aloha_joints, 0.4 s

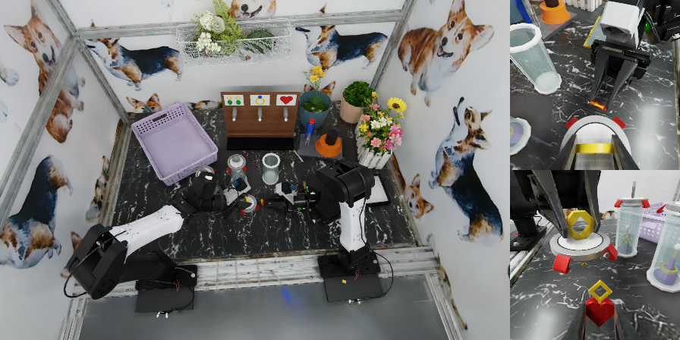R joints 22 114 16 83 -62 -12, 220 -49 68, 6 99 -13, 100 -6 -3, 25. L joints -41 70 31 2 26 16, 207 25 129, 26 -80 -54, -94 -33 3, 30. Camera -197 1 977, 52 -1 -85, -6 -100 -2
[-0.717, 1.228, 0.544, 0.037, 0.453, 0.278, 0.33, 0.379, 1.998, 0.286, 1.444, -1.087, -0.217, 0.27]

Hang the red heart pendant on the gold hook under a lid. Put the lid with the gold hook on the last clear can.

[-0.721, 1.211, 0.529, 0.092, 0.472, 0.289, 0.19, 0.386, 2.003, 0.289, 1.495, -1.096, -0.202, 0.14]
